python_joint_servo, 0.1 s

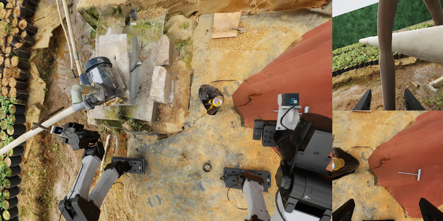R joints -13 78 100 -85 -5 -12, 279 -359 294, 46 -1 -89, 0 -100 2, 95. L joints 17 66 20 46 -67 17, 210 538 223, 10 100 1, 95 -9 -28, 49. Camera 303 -201 883, 1 30 -95, 0 -95 -30
right.servo_j([-0.225, 1.370, 1.738, -1.476, -0.087, -0.213])
right.gripper.move(0.095)
left.servo_j([0.300, 1.154, 0.356, 0.811, -1.170, 0.293])
left.gripper.move(0.049)

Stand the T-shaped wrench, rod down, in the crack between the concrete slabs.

left.servo_j([0.219, 1.080, 0.329, 0.712, -1.226, 0.297])
left.gripper.move(0.050)
